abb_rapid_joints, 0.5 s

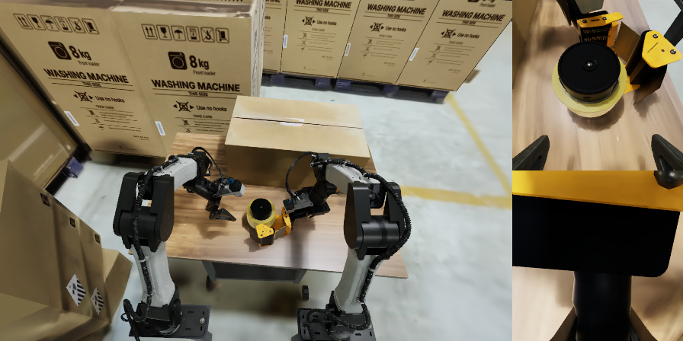R joints 3 112 77 -58 -11 -105, 339 -180 41, -6 19 -98, 95 31 0, 36. L joints -5 114 76 -58 50 95, 329 71 90, -12 -76 -64, -99 14 2, 94. Camera -82 6 806, 62 0 -78, 3 -100 2
T_ROB_R: MoveAbsJ [3.0,112.1,76.7,-57.5,-11.3,-105.2], vmax, fine, tool0;
T_ROB_R: g_MoveTo 36.0;
T_ROB_L: MoveAbsJ [-5.0,113.5,76.4,-57.8,50.3,94.8], vmax, fine, tool0;
T_ROB_L: g_MoveTo 94.0;

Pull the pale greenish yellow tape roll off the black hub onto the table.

T_ROB_R: MoveAbsJ [1.4,115.1,77.7,-57.6,-14.5,-108.5], vmax, fine, tool0;
T_ROB_R: g_MoveTo 47.4;
